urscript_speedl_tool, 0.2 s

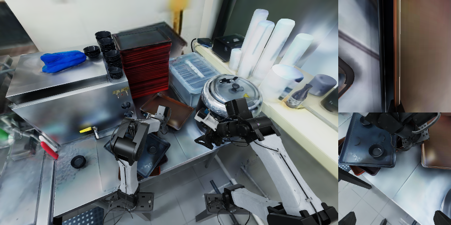R 147 536 339, -61 72 32, 47 1 88, 86. L -32 772 576, 6 76 64, 44 -60 67, 2. Camera 829, 1 76 65, 100 -2 0

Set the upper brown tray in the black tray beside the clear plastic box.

speedl(in_tool([0.000, 0.000, 0.000, 0.00, 0.00, 0.00]), a=5) # right
rq_move(20) # right
speedl(in_tool([-0.002, -0.002, 0.003, -0.02, -0.01, -0.01]), a=5) # left
rq_move(255) # left
